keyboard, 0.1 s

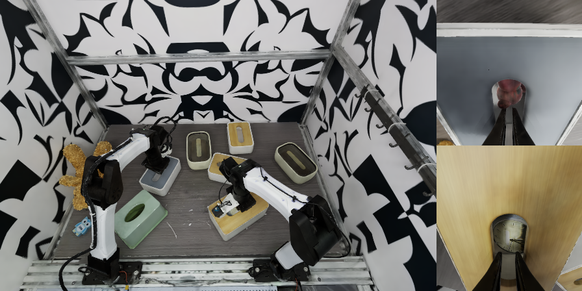R 72 791 341, 1 100 -1, -54 1 84, 20. L -280 837 527, 0 100 -2, 94 -1 -35, 10. Camera 888, -1 77 63, 100 1 0

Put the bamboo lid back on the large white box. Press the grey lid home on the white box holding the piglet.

R> r3 w1 x1 L> r6 x1
